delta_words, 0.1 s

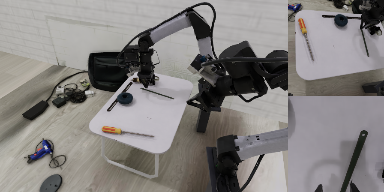R 17 617 892, 5 100 -1, 29 -1 96, 29. L 168 389 524, -57 59 57, 53 -27 80, 90. Camera 679, 0 61 79, 100 0 0

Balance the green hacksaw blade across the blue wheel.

R right 14 up 3 away 10 cw 7 tipleft 2 open 1 L tipaway 0 open 1
